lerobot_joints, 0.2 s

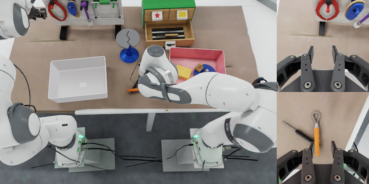R joints 23 -17 29 -145 22 135 118, 257 -23 94, -2 15 -99, -98 -18 -1, 40. L joints 3 -27 1 -128 -2 131 4, 527 482 343, 49 4 -87, 8 -100 0, 44. Camera -192 -12 1110, 38 1 -92, 0 -100 -1
{"right_j1.pos": 22.9, "right_j2.pos": -16.7, "right_j3.pos": 29.4, "right_j4.pos": -144.8, "right_j5.pos": 22.1, "right_j6.pos": 134.7, "right_j7.pos": 117.8, "right_grip.pos": 46, "left_j1.pos": 3.0, "left_j2.pos": -27.4, "left_j3.pos": 1.3, "left_j4.pos": -128.4, "left_j5.pos": -1.5, "left_j6.pos": 131.0, "left_j7.pos": 3.5, "left_grip.pos": 50}

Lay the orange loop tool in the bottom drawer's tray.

{"right_j1.pos": 22.9, "right_j2.pos": -15.8, "right_j3.pos": 29.4, "right_j4.pos": -144.2, "right_j5.pos": 22.0, "right_j6.pos": 134.3, "right_j7.pos": 117.9, "right_grip.pos": 46, "left_j1.pos": 3.0, "left_j2.pos": -27.4, "left_j3.pos": 1.3, "left_j4.pos": -128.4, "left_j5.pos": -1.5, "left_j6.pos": 131.0, "left_j7.pos": 3.5, "left_grip.pos": 50}
